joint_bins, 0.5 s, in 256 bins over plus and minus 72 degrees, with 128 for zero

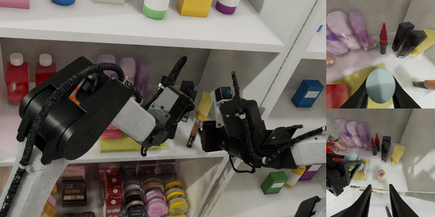R joints 41 70 27 3 30 21, 297 -161 116, 84 8 -54, 9 -100 1, 37. L joints -52 117 67 12 -27 -18, 380 -56 76, 79 -28 -54, -34 -94 -1, 41. Camera -250 209 703, 69 -30 -66, -22 -95 21

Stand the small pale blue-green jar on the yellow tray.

122 141 130 148 121 122 98 128 133 128 134 128 128 0
